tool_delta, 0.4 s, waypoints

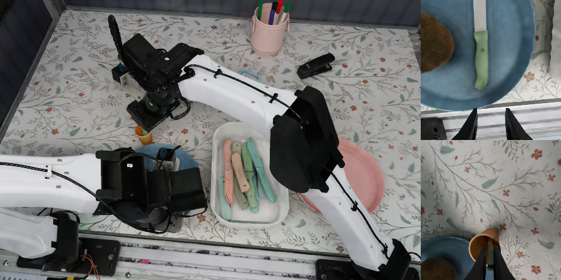R -153 627 413, -42 90 12, 61 18 77, 11. L -92 638 195, 8 98 18, 99 -5 -16, 33. Camera 703, 0 87 50, 100 0 0

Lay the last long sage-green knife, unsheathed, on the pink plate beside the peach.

R506501492500502500519 L476499477501501496494
